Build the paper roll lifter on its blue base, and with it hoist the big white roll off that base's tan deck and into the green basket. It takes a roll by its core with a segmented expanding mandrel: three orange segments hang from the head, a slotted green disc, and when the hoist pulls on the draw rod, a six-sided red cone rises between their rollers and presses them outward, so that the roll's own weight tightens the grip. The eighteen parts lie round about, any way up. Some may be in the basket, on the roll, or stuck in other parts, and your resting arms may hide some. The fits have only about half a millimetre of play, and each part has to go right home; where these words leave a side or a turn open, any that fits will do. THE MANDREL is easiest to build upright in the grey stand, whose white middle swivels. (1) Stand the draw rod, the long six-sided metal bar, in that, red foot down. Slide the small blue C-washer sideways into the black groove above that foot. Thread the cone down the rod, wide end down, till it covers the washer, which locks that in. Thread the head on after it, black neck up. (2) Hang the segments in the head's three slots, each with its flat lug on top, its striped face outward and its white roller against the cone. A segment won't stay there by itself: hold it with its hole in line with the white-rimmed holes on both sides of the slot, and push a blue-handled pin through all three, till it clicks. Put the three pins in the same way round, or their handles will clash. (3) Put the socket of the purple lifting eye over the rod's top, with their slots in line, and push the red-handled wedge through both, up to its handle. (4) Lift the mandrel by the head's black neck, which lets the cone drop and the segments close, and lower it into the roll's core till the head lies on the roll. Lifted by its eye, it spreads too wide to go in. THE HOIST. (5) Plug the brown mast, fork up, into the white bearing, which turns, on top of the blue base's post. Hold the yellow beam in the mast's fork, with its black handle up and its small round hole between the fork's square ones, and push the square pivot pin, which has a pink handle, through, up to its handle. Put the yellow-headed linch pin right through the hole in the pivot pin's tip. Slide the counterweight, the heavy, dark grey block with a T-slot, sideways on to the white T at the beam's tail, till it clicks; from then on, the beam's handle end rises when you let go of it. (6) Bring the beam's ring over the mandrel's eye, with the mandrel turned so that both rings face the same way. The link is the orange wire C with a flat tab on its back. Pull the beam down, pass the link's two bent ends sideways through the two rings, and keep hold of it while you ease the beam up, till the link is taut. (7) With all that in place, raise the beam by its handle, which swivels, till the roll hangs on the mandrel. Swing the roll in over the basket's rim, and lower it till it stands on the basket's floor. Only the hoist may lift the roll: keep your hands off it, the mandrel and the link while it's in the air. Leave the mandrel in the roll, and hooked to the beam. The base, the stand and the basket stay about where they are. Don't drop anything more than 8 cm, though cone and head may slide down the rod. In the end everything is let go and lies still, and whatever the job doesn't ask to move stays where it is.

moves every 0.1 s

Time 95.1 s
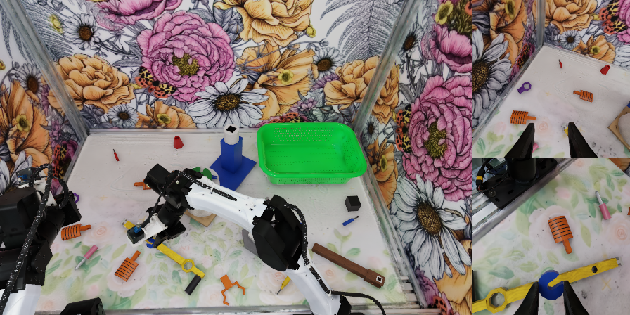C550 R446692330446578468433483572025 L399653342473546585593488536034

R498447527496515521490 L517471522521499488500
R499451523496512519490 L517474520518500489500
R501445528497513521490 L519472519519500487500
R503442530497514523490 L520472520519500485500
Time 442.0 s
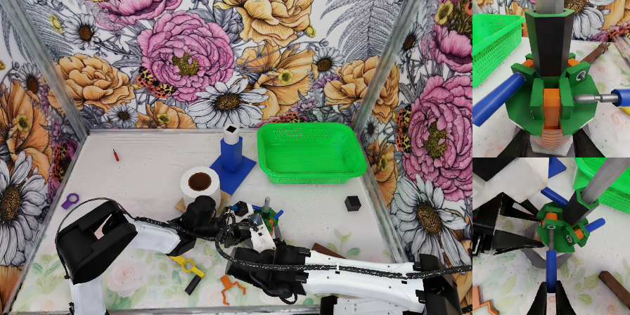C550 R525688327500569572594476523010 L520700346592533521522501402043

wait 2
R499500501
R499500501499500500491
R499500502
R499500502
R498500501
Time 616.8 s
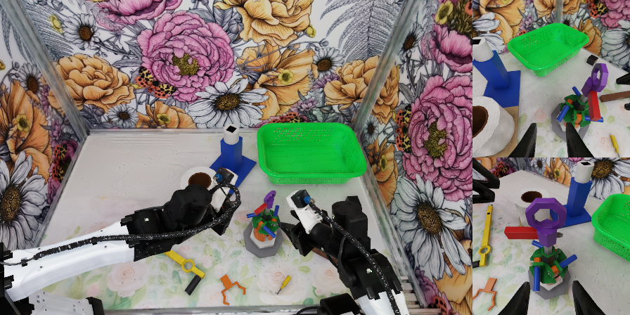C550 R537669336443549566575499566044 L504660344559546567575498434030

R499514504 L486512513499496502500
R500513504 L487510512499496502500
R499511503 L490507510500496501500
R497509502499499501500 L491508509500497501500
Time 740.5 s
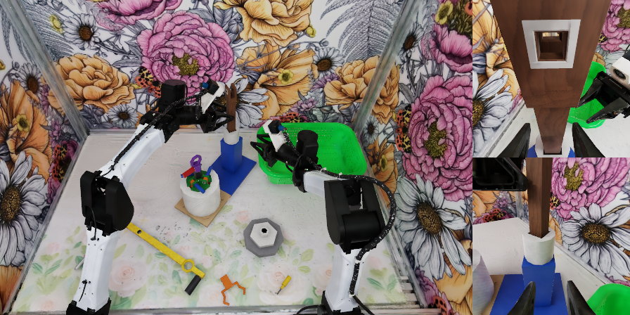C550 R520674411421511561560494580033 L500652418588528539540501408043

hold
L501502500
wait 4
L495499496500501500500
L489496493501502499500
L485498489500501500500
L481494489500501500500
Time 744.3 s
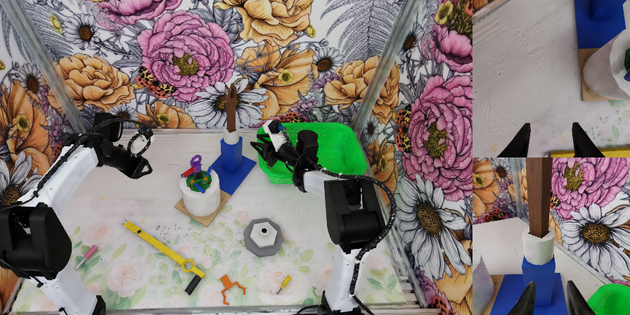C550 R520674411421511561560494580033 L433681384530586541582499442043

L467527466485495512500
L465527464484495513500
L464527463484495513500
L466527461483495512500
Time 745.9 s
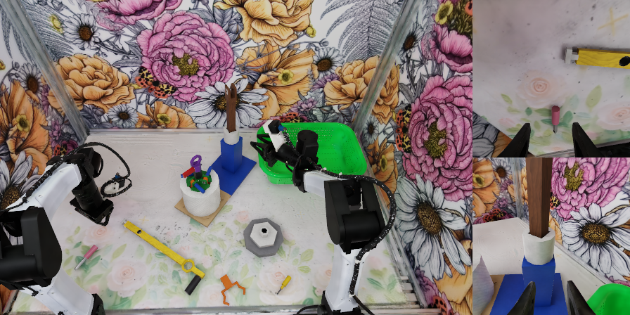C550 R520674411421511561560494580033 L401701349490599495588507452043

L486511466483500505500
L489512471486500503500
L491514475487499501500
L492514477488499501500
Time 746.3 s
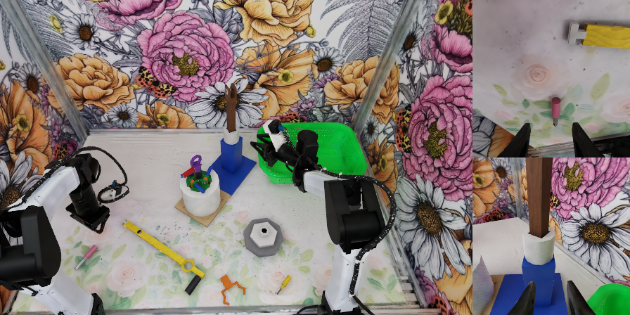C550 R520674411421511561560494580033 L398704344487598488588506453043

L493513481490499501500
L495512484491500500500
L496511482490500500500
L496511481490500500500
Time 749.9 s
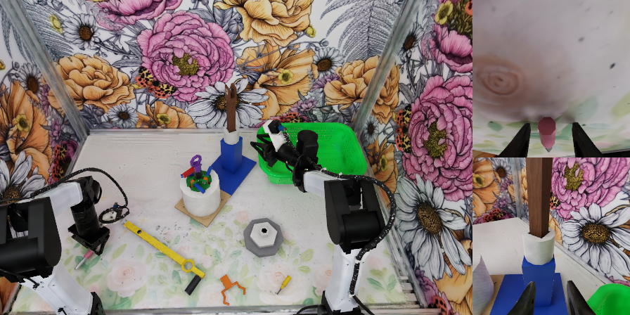C550 R520674411421511561560494580033 L395720334488596476588499453043

L497502503
L497501504
L497501504
L498501504
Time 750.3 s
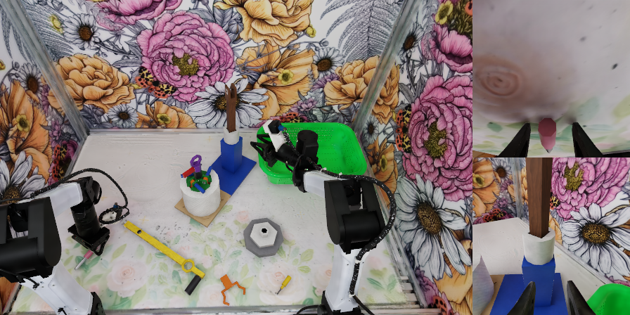C550 R520674411421511561560494580033 L395720334488596476588500453043

L498500503
L499500502
hold
hold
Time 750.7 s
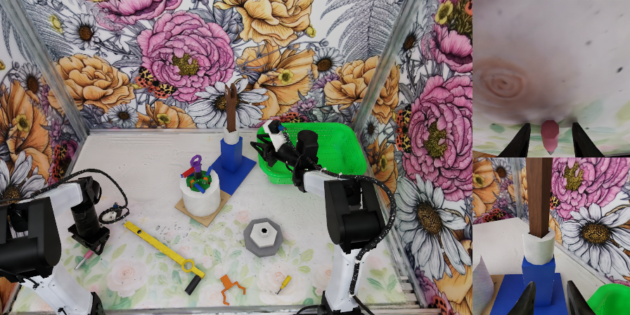C550 R520674411421511561560494580033 L394721334487597477588501453043

L500499501500500500460
L500499501500500500460
L500499500500500500478
L500499500500500500485
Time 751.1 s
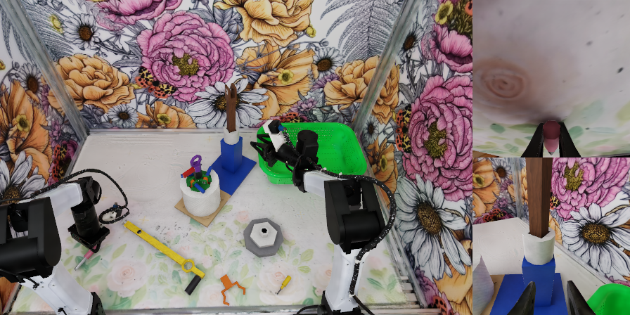C550 R520674411421511561560494580033 L394721335487597477588501453015

L500499501500500500485
L500499500500500500485
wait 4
R500500500500500501490 L501489497498500499490
R500500500499500501490 L501478494497500499490
R500500500499500501495 L504474497498498498490
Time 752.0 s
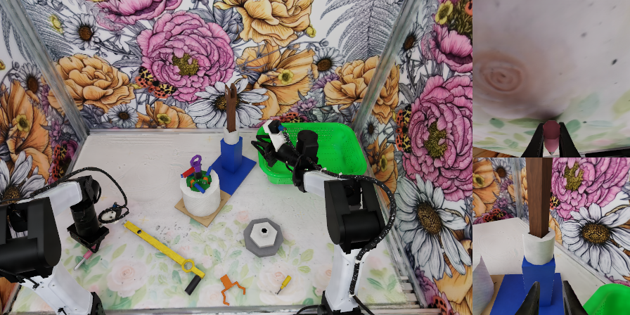C550 R520674411421511561560494580024 L394718334487596475588499453015

L506473499501497497490
L508476502503496498490
L510478505505496499490
L511480511509494500490
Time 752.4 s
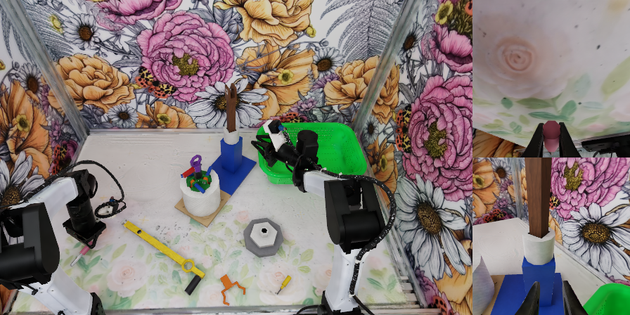C550 R520674411421511561560495579024 L394712335487597478589501455015

L511482515512492500490
L514487510511490500490
L516491506510488500490
L519492506512485500490
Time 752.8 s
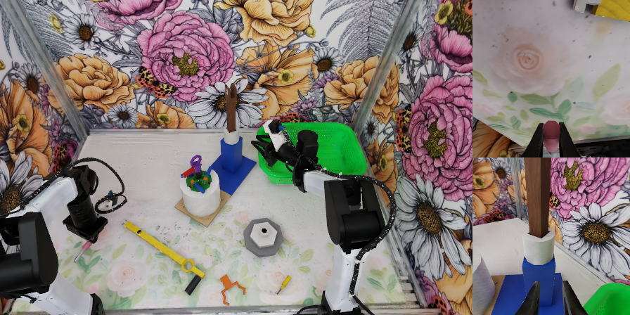C550 R520673411421511561560495579024 L397708337487598485592507462015

L521492508514483499490
L524491509517481498490
L525490511519479498490
L528490511520478496490
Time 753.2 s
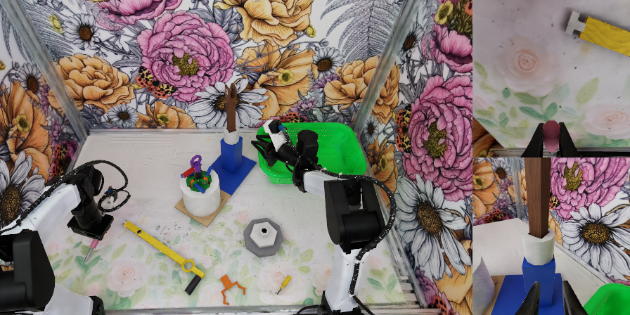C550 R520673411421510561560495579024 L403705337487599497597512478015

L529490511521477495490
L529491513521477492490
L529491513520477491490
R501496500501501500500 L529491516520477489490
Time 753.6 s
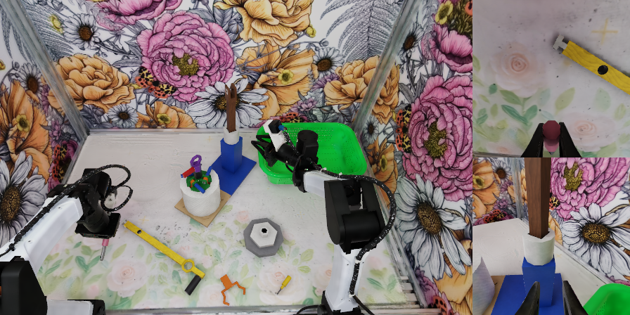C550 R520673411421510561560495579024 L411702338490599512599510499015

R501492501502501500500 L530490518520477487490
R496488492503501500500 L531489520519477485490
R492485483504500500500 L532487522519478484490
R486483470504499500500 L532487522518479483490
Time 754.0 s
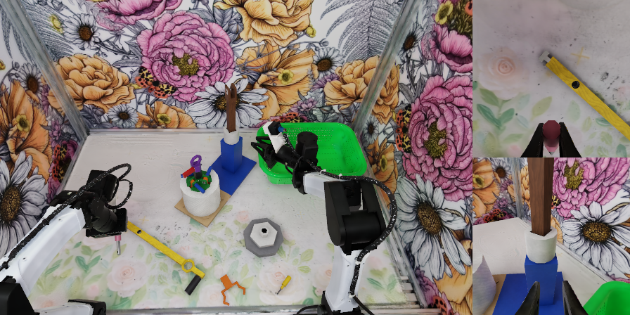C550 R519674410422511561561495579024 L418699341495597524599501517015

R480479461505498501500 L531487521517481483490
R482477464506498501500 L526488519514484484490
R483481464505498501500 L526487519513486484490
R485486464504498501500 L527486519513487484490
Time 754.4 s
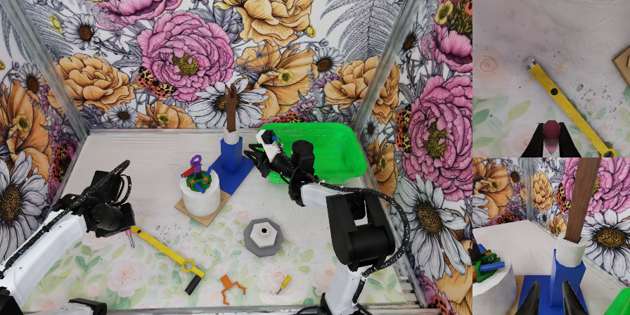C550 R513671396419509558558493581024 L425696345502594535593486533015

R485490463502498500500 L528486518513488484490
R484490461503498501500 L529484518513488483490
R485490460503498501500 L530483518512488481490
R487493462503498501500 L529483518512489482490
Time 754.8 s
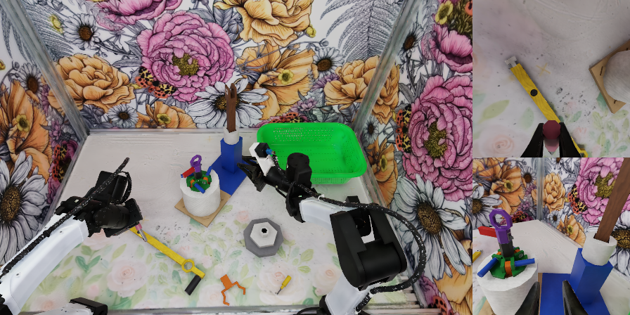C550 R507670383417509555554493584024 L432694347508590543587473541015

R487495463503498501500 L531477520512489480490
R486496462503499501500 L533471521513489479490
R487497465 L532469522513490479490
R486497465503499501500 L534467521513491478490
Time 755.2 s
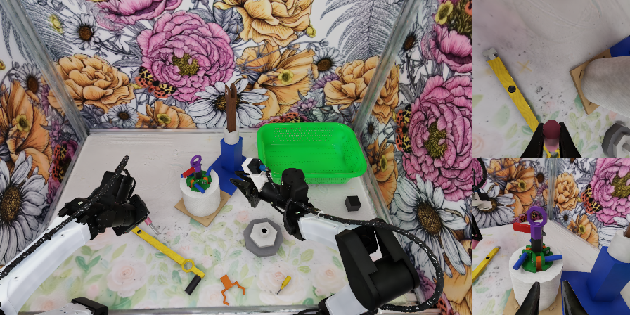C550 R503672372415509552551493586024 L437691349514587548579461548015

R486498466503499502500 L536465521513491477490
R487500469502500502500 L534465520513492478490
R483500470502498502500 L533465519512492478490
R479498471502497502500 L532465519511492477490
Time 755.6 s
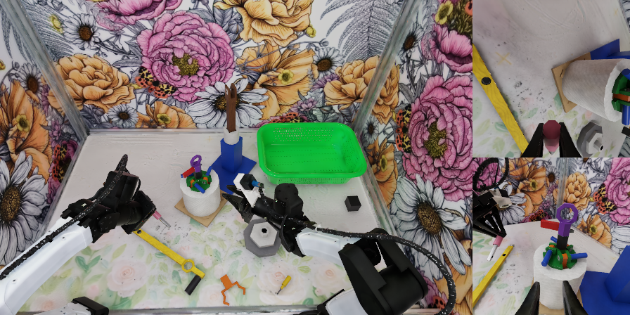C550 R496674359412509548547493588024 L445687351522582553566447553015

R476498471503496502500 L533465518511492477490
R484497480502498502500 L528468516510494481490
R486498484502498501500 L527469514510495482490
R488499487501498501500 L525470513509496483490
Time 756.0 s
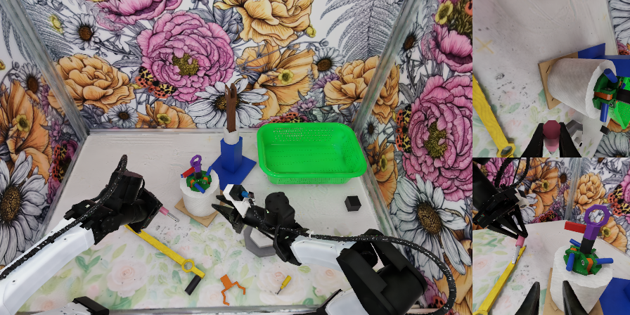C550 R490675352410509543542492590024 L450685353527578557555439557015

R486501485501497500500 L525470512509497484490
R487503485 L524471511508497485490
R490505489500498500500 L523471511508498486490
R494505494 L519472511509499488490
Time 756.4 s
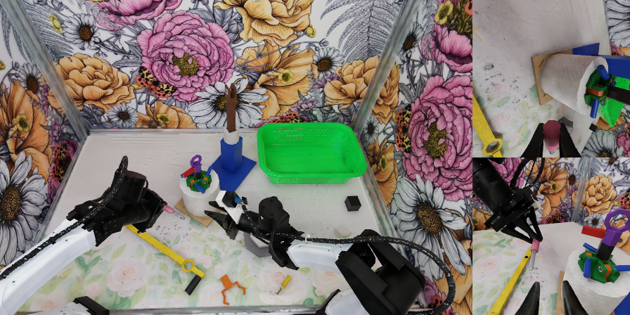C550 R485675347408508539538492592024 L453684353531576558548436559015

R494504498 L519472511509499488490
R493503499500500500500 L520472511509499488490
R491502498500499500500 L521472510508499487490
R490500499 L521472510508499487490
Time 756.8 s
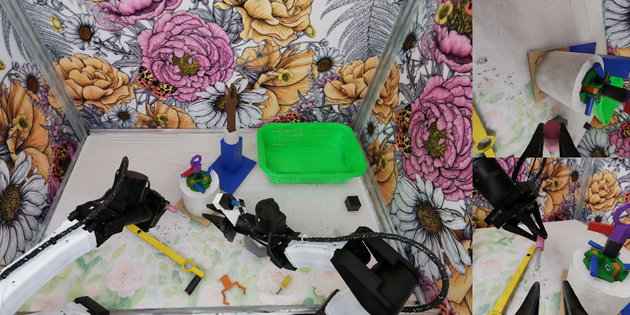C550 R484677346408510538537492592024 L455683353532575558545434560015

R490497500501499501500 L520472510508499488490
R492494502 L520473509508500488490
R495492503 L519473509508500489490
R496491503 L517473509509501490490
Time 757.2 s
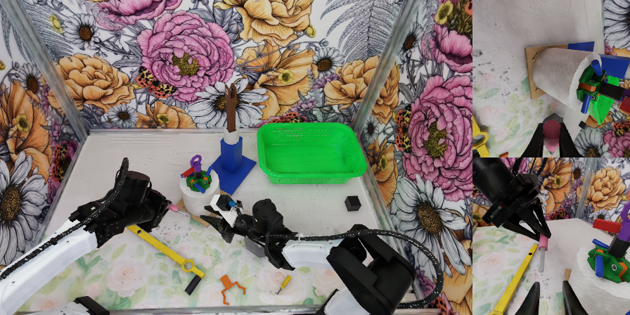C550 R482679346408511537536493593024 L457682353534574558540432562015

R496491502 L515474509509501491490
R496491502 L514475510509501492490
R497491502 L514475510509502492490
R497493502 L513475510509502492490
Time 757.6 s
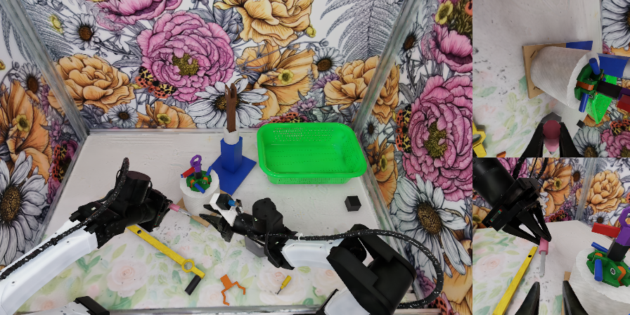C550 R482677346408509537536492593024 L458681353535572559539431561015

R498496501 L512476509508502493490
L509480507507501494490
L506488505504501496490
L503496502
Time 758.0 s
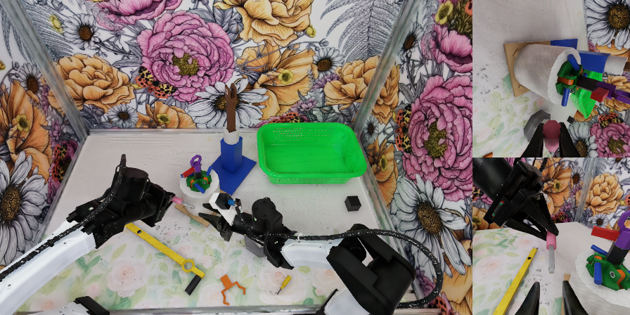C550 R481677347408509537537492593024 L460676355540566564536425556015

hold
hold
hold
hold
L499502500
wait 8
R494502505499501499500
R488503510499501498500
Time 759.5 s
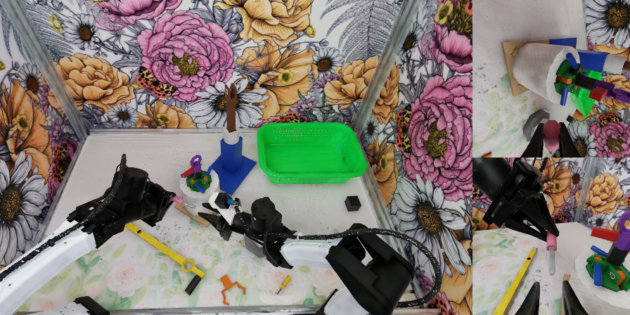C550 R480676347408508537537492593024 L461676355540566564535425555015

R483503511
R483504509
R486505506499500498500
R491506504
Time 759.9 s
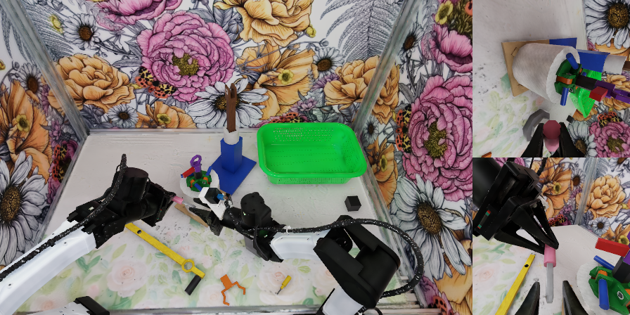C550 R474675350407508537536491593024 L461676355540566564535425555015

R493506504
R493505503
R492505502
R493506502
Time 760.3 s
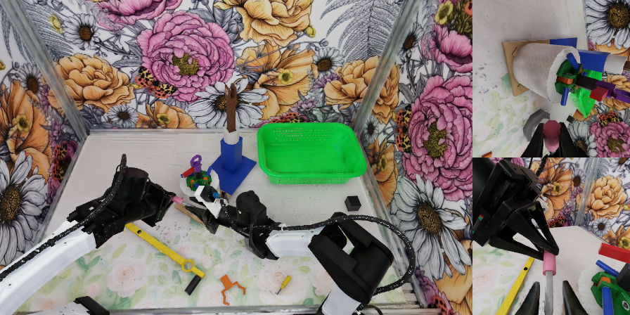C550 R471675351407507537536491593024 L461676355540566564536425556015

R494507502499500498500
R494506502
R497505501
R499504500
